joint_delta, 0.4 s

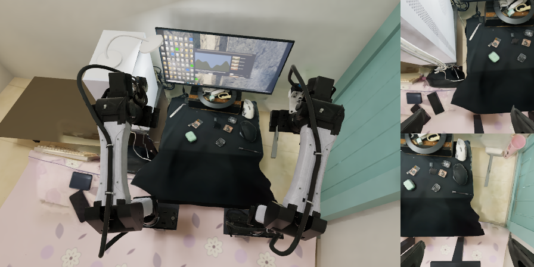R joints -14 78 98 -84 -6 -12, 274 -249 425, 45 0 -89, -1 -100 0, 92. L joints 9 73 86 -74 6 14, 285 229 405, 52 -2 -86, -10 -99 -3, 92. Camera -131 8 1062, 48 3 -88, 7 -100 1

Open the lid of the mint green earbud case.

L434404274706485642500
